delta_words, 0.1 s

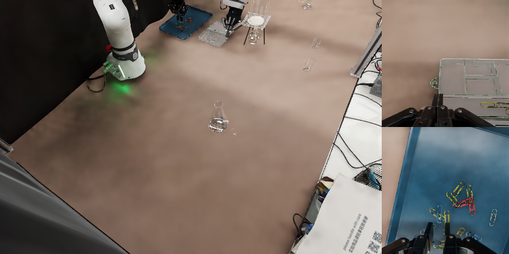R -129 860 1401, -1 100 -1, 93 0 -37, 20. L 148 872 1221, -35 77 -53, -83 0 55, 2. Camera 900, -6 82 56, 100 7 0

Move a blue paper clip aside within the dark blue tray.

R right 1 down 7 away 9 tipaway 1 tipright 1 close 1 L right 0 close 2
